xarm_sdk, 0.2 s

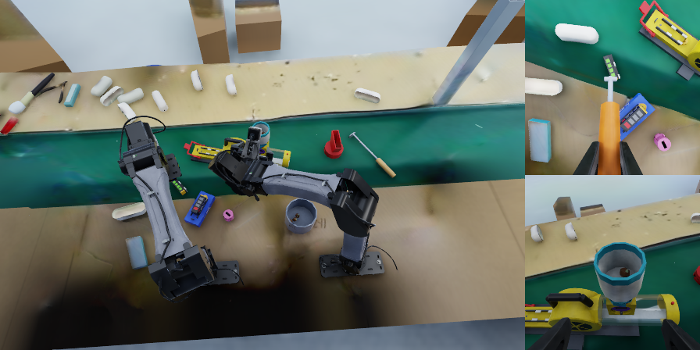R 333 55 206, 90 -21 -38, -26 -96 -7, 78. L 239 318 232, 37 13 -92, 34 -94 1, 17. Camera -193 49 982, 48 -1 -88, -6 -100 -2
right.set_servo_cartesian([332.6, 55.2, 206.2, -169.9, -67.1, -24.2])
right.set_gripper_position(721)
left.set_servo_cartesian([238.9, 318.4, 232.3, 179.7, -23.0, 19.9])
left.set_gripper_position(159)

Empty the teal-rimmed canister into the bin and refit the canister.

right.set_servo_cartesian([331.0, 51.8, 198.9, -180.3, -70.1, -16.0])
right.set_gripper_position(725)
left.set_servo_cartesian([234.7, 317.5, 231.4, 179.7, -21.6, 20.2])
left.set_gripper_position(0)
